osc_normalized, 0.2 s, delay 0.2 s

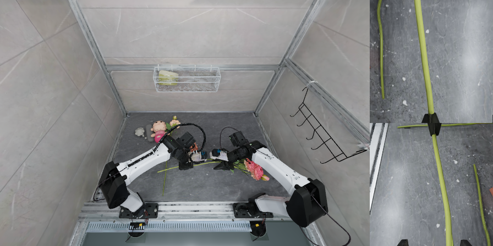R 193 -106 164, -5 71 -70, 100 3 -4, 45. L 189 28 163, 0 -39 -92, -100 -4 2, 2. Camera -126 62 889, 65 0 -76, 0 -100 0

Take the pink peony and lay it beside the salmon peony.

[0.008, -0.004, -0.004, -0.001, 0.001, -0.012, 1.00, 0.009, 0.000, 0.005, -0.002, 0.002, 0.014, 1.00]
